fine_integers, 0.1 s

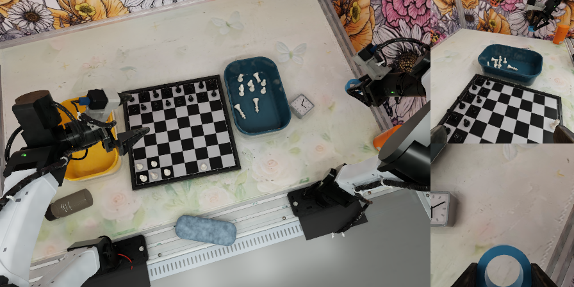R 257 -470 99, 50 25 -83, 45 -89 0, 47. L 282 121 219, 24 -93 -29, -97 -25 2, 91. Camera -3 14 792, 28 -8 -96, -27 -96 0
25680,-47029,9902,-28037,-6616,-8632,4674,28196,12142,21908,16404,-12405,11958,9115

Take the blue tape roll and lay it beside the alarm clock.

25746,-46841,10056,-27929,-6430,-8736,220,28188,12138,21895,16405,-12405,11954,9220
